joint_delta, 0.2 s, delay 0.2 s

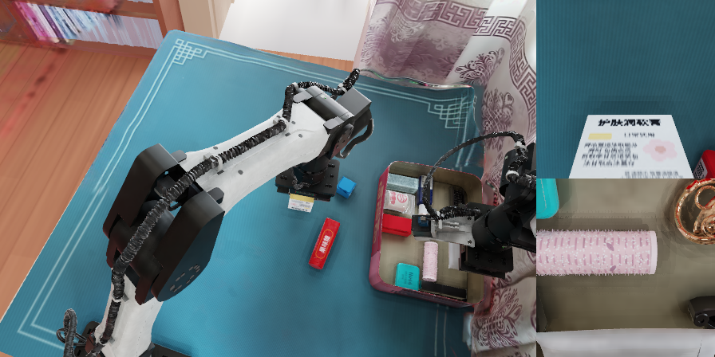R joints -5 107 78 -59 4 -100, 347 -270 70, 3 -7 -100, 100 9 2, 67. L joints -28 123 102 -69 0 -35, 363 34 70, -1 1 -100, 11 -99 -1, 45. Camera 94 18 699, 40 13 -91, 30 -95 0

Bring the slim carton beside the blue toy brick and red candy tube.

R496509461538502501497 L498500479530501498499
